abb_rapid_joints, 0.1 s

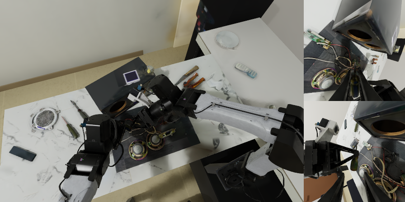R joints 31 106 77 -21 -43 22, 337 32 163, 5 83 -55, 45 -51 -73, 45. L joints -29 91 62 -21 7 -73, 363 88 139, 50 -41 -76, 47 -61 64, 19. Camera 171 40 720, 37 -17 -91, -41 -91 0
T_ROB_R: MoveAbsJ [31.3,105.8,77.4,-20.7,-43.4,22.5], vmax, fine, tool0;
T_ROB_R: g_MoveTo 45.3;
T_ROB_L: MoveAbsJ [-28.9,91.0,62.5,-21.5,6.8,-72.5], vmax, fine, tool0;
T_ROB_L: g_MoveTo 19.0;

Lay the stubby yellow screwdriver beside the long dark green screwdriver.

T_ROB_R: MoveAbsJ [29.2,107.0,81.9,-37.6,-41.5,9.3], vmax, fine, tool0;
T_ROB_R: g_MoveTo 45.9;
T_ROB_L: MoveAbsJ [-22.1,94.2,68.0,-32.3,6.3,-63.1], vmax, fine, tool0;
T_ROB_L: g_MoveTo 0.0;
